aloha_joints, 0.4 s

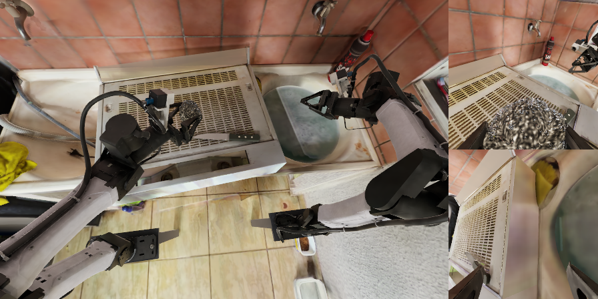R joints -27 96 77 -49 -52 -7, 386 -356 206, 56 60 -56, 10 -73 -68, 84. L joints -30 76 45 23 20 -6, 342 51 281, 65 -75 -13, -73 -66 16, 70. Camera 47 9 722, 36 -9 -93, -12 -99 5
[-0.518, 1.324, 0.778, 0.398, 0.342, -0.112, 0.77, -0.464, 1.682, 1.337, -0.848, -0.907, -0.130, 0.91]

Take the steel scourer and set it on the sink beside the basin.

[-0.627, 1.762, 0.869, 1.105, 0.508, -0.181, 0.73, -0.208, 1.608, 1.396, -0.868, -1.089, 0.413, 0.92]
